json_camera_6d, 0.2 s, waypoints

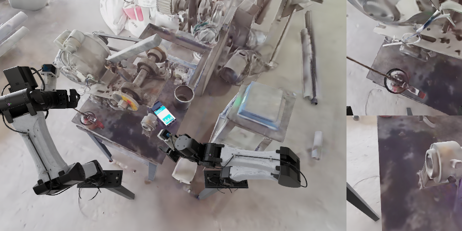R -42 127 849, -73 -12 67, 51 -75 42, 44. L -414 -71 730, 0 -18 98, 100 0 0, 95. Camera 978, 1 -48 -88
{"right": {"position": [-0.042, 0.127, 0.849], "rotation": [-0.454, -0.653, -0.606, 0.510, -0.748, 0.424], "gripper": 0.044}, "left": {"position": [-0.414, -0.071, 0.730], "rotation": [-0.001, -0.984, -0.180, 1.000, -0.001, 0.000], "gripper": 0.095}}

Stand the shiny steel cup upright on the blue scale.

{"right": {"position": [-0.003, 0.116, 0.862], "rotation": [-0.509, -0.672, -0.539, 0.550, -0.735, 0.397], "gripper": 0.045}, "left": {"position": [-0.414, -0.071, 0.730], "rotation": [-0.001, -0.984, -0.180, 1.000, -0.001, 0.000], "gripper": 0.095}}
